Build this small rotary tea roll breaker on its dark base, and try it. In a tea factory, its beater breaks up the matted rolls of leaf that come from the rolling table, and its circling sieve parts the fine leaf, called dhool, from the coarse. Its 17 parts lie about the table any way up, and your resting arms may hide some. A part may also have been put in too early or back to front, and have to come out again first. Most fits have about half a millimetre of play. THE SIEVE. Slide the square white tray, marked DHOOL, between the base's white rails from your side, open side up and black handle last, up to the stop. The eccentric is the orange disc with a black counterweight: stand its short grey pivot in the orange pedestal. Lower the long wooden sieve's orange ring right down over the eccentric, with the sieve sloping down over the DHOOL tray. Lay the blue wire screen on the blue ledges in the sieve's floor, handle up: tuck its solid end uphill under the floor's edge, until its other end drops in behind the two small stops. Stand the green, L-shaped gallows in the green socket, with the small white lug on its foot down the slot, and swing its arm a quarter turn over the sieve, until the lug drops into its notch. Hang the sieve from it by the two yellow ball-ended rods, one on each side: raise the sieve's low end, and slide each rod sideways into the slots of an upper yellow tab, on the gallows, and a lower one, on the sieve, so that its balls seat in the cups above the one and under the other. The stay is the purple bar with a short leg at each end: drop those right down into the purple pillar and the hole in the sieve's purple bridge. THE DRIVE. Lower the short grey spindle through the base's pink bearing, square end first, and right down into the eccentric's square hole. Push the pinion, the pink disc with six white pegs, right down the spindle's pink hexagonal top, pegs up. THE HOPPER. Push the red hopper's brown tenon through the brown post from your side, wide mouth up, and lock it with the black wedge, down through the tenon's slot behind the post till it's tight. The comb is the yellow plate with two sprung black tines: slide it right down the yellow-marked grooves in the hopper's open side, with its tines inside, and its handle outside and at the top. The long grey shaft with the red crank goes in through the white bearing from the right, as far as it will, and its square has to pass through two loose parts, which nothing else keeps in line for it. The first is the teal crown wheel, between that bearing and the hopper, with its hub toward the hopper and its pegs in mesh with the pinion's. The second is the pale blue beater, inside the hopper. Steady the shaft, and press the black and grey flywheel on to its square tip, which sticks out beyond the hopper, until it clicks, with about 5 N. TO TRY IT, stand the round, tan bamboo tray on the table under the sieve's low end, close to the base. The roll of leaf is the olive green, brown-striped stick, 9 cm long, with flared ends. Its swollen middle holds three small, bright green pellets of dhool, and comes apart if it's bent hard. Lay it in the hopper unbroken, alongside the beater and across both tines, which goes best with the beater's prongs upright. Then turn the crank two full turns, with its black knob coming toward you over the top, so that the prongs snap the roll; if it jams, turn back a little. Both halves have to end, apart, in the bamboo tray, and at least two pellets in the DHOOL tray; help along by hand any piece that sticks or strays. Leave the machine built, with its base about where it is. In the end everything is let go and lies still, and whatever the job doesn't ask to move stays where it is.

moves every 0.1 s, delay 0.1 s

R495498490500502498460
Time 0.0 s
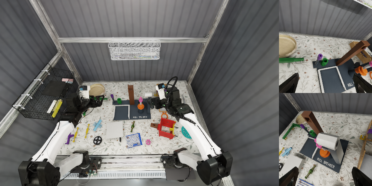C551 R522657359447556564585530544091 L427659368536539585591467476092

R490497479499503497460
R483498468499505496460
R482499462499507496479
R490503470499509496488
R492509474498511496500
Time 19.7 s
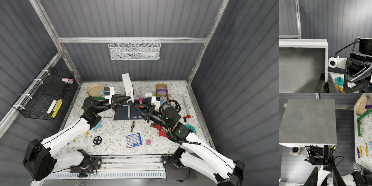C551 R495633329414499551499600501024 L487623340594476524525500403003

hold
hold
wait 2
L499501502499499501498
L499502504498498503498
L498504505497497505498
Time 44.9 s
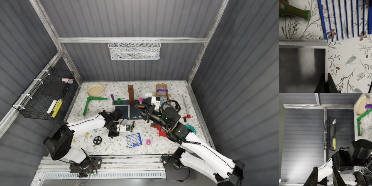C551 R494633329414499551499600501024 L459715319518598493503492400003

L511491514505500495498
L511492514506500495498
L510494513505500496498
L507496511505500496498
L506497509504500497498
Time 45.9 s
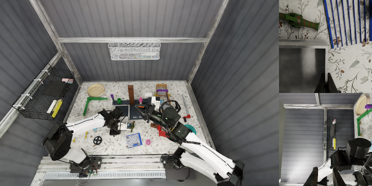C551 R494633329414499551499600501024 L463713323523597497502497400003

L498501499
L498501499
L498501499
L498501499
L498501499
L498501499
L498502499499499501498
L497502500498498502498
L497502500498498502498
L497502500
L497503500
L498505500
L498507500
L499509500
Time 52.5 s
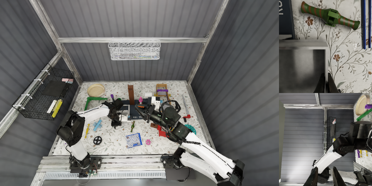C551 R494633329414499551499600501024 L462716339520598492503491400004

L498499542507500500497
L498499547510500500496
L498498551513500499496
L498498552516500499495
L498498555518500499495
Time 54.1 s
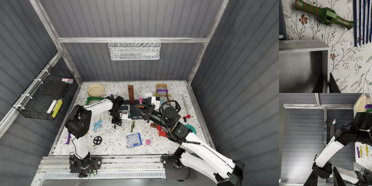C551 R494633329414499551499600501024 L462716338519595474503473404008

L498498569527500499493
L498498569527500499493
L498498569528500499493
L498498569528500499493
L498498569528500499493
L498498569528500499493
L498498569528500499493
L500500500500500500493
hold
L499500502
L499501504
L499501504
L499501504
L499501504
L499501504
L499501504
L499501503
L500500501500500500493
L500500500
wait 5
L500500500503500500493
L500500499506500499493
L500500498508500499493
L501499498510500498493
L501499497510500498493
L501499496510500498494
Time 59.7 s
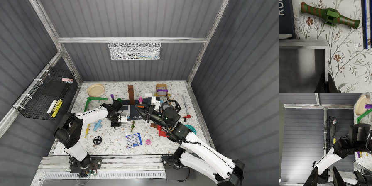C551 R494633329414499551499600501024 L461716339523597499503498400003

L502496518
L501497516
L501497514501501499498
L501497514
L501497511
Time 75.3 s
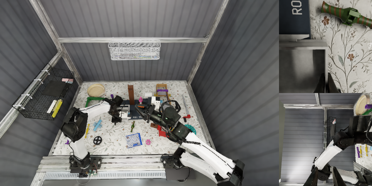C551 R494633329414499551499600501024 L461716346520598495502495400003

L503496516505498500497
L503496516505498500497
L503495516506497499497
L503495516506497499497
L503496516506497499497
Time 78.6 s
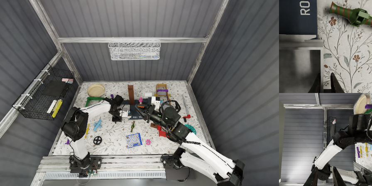C551 R494633329414499551499600501024 L461716349520598499504498400015

hold
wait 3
L500499504
L499499509
L499499513
L499499517
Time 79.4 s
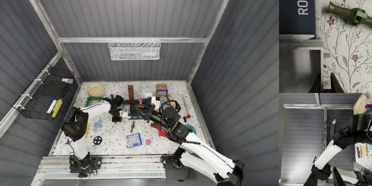C551 R494633329414499551499600501024 L461716348519598497503496400015

L500500521
L499503524
L498504523
L498503522
L498503522
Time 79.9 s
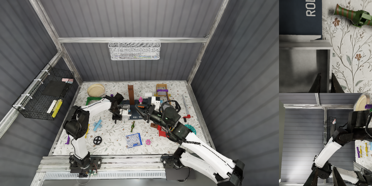C551 R494633329414499551499600501024 L461715351519598496503495400015

L498503524503500500500
L498504525504499500500
L498504525504500500500
L499504523504500500500
L499504521504500500500
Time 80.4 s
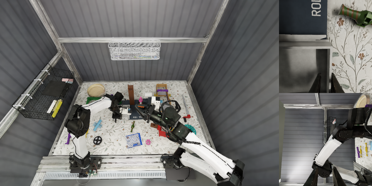C551 R494633329414499551499600501024 L461715353520598494503494400015

L499504519504500500500
L499504518504500500500
L499504518504500500500
L499504518504500500500
L498504516504499500500
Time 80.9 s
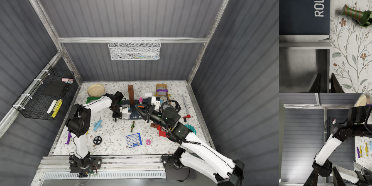C551 R494633329414499551499600501024 L461715355520598494503494400015

L499503512504500500500
L500501508504500500500
L500500506
L500500504
L500500503
L500500503
L500500503
L501500503
L501500503
L500500503
L500500503
L500500503
L501500503
L501500503
R507493496 L501497498500500500500
R513486492 L501494493499500500500
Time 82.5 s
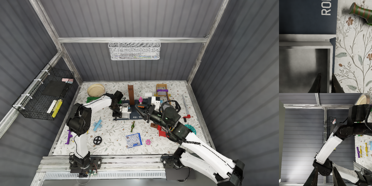C551 R494633329414499551499600501024 L461716357520598496503495400015

R518486492501501497500 L498481492
R519486492502501494500 L495468492
R515504499503502487500 L494459492499499499519
R511521504503502482500 L493450492499499498519
R511537511503503477500 L497453486500496495511
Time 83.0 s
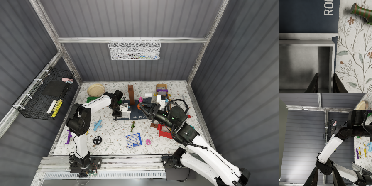C551 R501629328416501554503600503024 L460712359519598499503498400028

R512543514504504475500 L500462476499493493500
R514545516505504475500 L506472469498489491500
R515546517505504475500 L510480466496487489500
R513542515504503479500 L513485469495488489500
R514544515503503479500 L519483471496488488500
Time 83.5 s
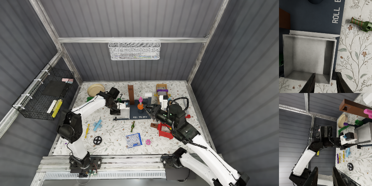C551 R507642335423520561531595508024 L460701358527596513515509402033

R516545517504503479500 L522481473497487487500
R516544517503503480500 L522480474498487487500
R517543518504503480500 L523477476498487486500
R518542519504503479500 L523477478498486486500
R519541520504504480500 L523478480498487487500
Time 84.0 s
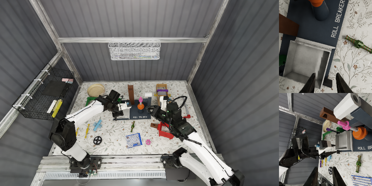C551 R513657342432535565552585509024 L468695355536590525531513406033

R520540522505504479500 L523478482498486487500
R521539523506504479500 L523477485499485487500
R521535524506504481500 L521479486499486488500
R522533525507504480500 L523476489500485488500
R523532526508504480500 L524474493501483487500
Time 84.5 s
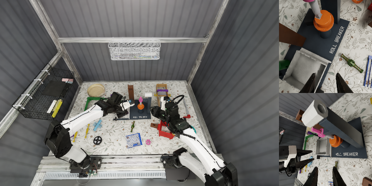C551 R520670349444547568569572507024 L477688354544582536545514412033

R519525522507504483500 L519479493500486489500
R519524522507504483500 L520475498501484487500
R519522523507504482500 L522472502502482486500
R522523525508505480500 L526468506504481484500
R523525525507506479500 L528466510505481483500
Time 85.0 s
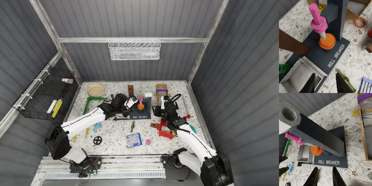C551 R526681357457553573583555508024 L486681356547573550562513423033

R523522524507506479500 L524469514505481484500
R523519524508506479500 L520476515504482485500
R523516522508506479500 L515485513503483487500
R522514520507506479500 L513488512502485488500
R521510518507507479500 L512488512503486489500
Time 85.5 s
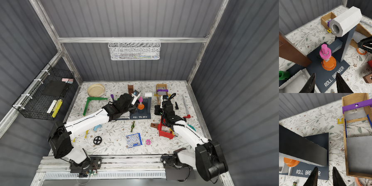C551 R534689366476557579595531506024 L495671363545557569581507441033

R520508517507507479500 L511487512503487489500
R518505515507507478500 L509490507501491492500
R516502514507507478500 L506494501499495494500
R511503516505505482500 L504497497498498497500
R509503518505505487500 L504499495497500499500
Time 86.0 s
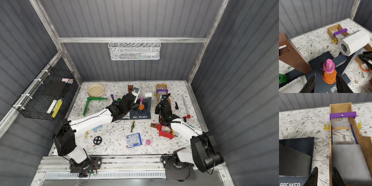C551 R540693371495556583600507501024 L497667368541548577588502452033

R506501516504503492500 L504502493496501500500
R503497516504502496500 L505502493496501500500
R502494516504502498500 L504504493496502501500
R501496516504502499500 L502506494496502501500
R502498515503502499500 L500507496497501502500
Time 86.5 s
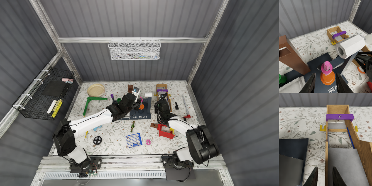C551 R540696375499555583600501500024 L498666367542548577588501452033

R503500514503502499500 L500506497
R503499514503502499500 L500503498
R502498513503501500500
R502496510
R501495508
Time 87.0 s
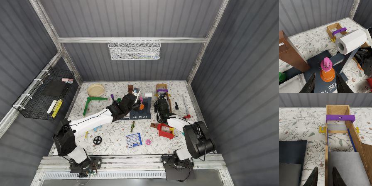C551 R541698377500555584600500500024 L498668366541551576588501452033

R500495507
R499495506
R500496506
R500497505
R500497504
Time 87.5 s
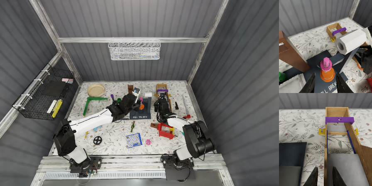C551 R541697379500554584600501499024 L498668366541551575587501451033

R500499502
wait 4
L503502506
L506506511
L508508515
L509509517
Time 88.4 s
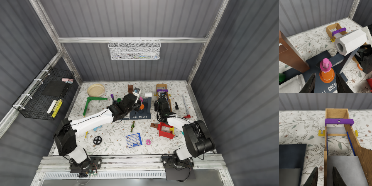C551 R541696379500553585600501499024 L499670367542551575587501451033

L508505516
L504499513502499498500
L502497513
L502498512
L503501513
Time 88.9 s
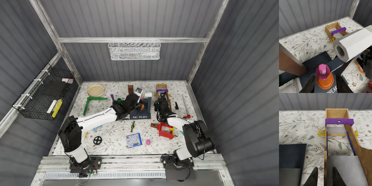C551 R541696379500553585600501499024 L502672370542551575587500451033

L503503514
L503503514
L502500512
L500498509
L500497507
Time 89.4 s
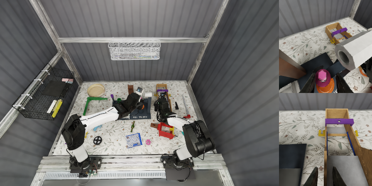C551 R541696379500553585600501499024 L503674372542551575587500452033

L499497506
L499497506
L499498506
L499498506
L499500504
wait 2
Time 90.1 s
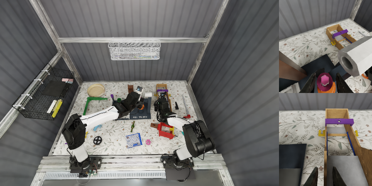C551 R541696379500553585600501499024 L503673374542550576588500452033

hold
L500500500500500500466
L500500500500499500466
L500500500500499500486
L501500499500500500489
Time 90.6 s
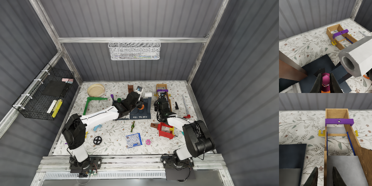C551 R541696379500553585600501499024 L503673374541550576588500452011

L501500499500500500489
L501500500500500500489
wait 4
L500498500
L500495500
L500492500
L499490500501500500490
L499488499
L499486499503500500490
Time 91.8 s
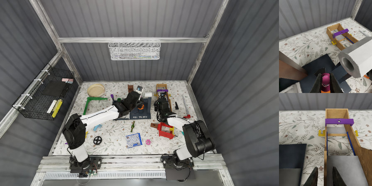C551 R541696379500553585600501499024 L503673374541551576588501452011

L499482499503500500490
L499479499503500500490
L499473499503500499490
L499469499503500499490
L499466499503500499490
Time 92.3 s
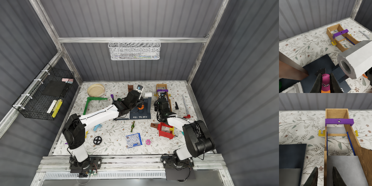C551 R541696379500553585600501499024 L503670374540552575588502452011

L498464499504500498490
L498463499504500498490
L498463499504499498490
L498459499504499497490
L497453498505499496490
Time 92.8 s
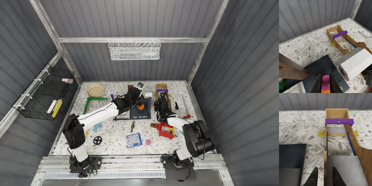C551 R541696379500553585600501499024 L503666375539555574587503452011

L497447498506500496490
L497440498508500495490
L497434499509500494490
L497427499510500493490
L497428499512500492490
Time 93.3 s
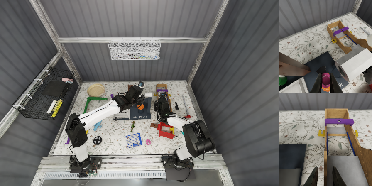C551 R541696379500553585600501499024 L503666374537560571588503452011

L497428499514500491490
L497428499515500490490
L497428499515500490490
L497427499515500490490
L498427499516500490490
L498429499515500490490
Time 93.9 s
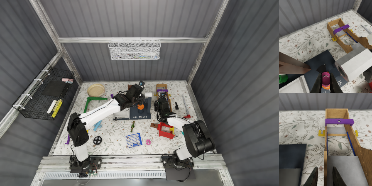C551 R541696379500553585600501499024 L503666374535563569588504452011

L497428500516500490490
L497428499516500490490
L498428500516500490490
L498429500516500490490
L497430500516500490490
L497430500516500489490
L497430500516500489490
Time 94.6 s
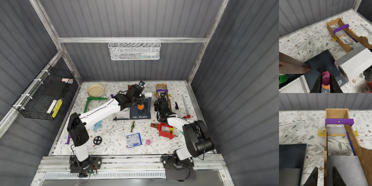C551 R541696379500553585600501499024 L503666374535563569587504451011

L497430500515500489490
L497430500515500489490
L497432500515499489490
L497432501515499489490
L497432501515499488490
L498432501515499488490
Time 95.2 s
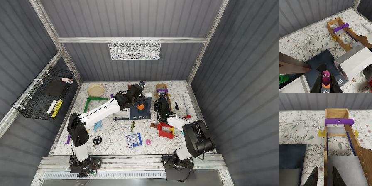C551 R541696379500553585600501499024 L503666374535564568587505451011

L498432501515499488490
L497432501515499488490
L497432501515499488490
L498432501515499488490
L498432501515499488490
L497432501515499488490
L500500500500500500490
hold
L500503500
L500502500
hold
hold
hold
hold
hold
hold
L500500500
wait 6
L499501500499500498490
L498501500499500496490
L498501500498500494490
L497502500498500493490
L498502501497500494490
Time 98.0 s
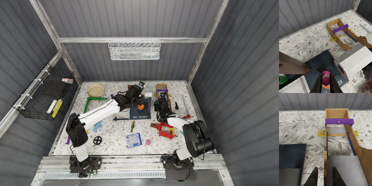C551 R541696379500553585600501499024 L503666374537562570587504450011

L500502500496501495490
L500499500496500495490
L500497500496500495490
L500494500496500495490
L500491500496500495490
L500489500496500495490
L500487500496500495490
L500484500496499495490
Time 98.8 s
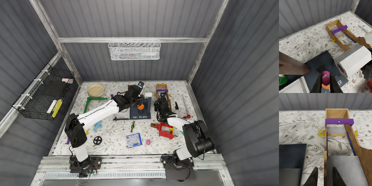C551 R541696379500553585600501499024 L503666373538561569586503450012

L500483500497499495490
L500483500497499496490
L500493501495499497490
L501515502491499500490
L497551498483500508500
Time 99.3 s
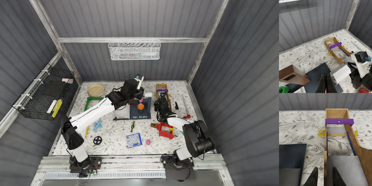C551 R541696379500553585600501499024 L504641375547542578586497450000

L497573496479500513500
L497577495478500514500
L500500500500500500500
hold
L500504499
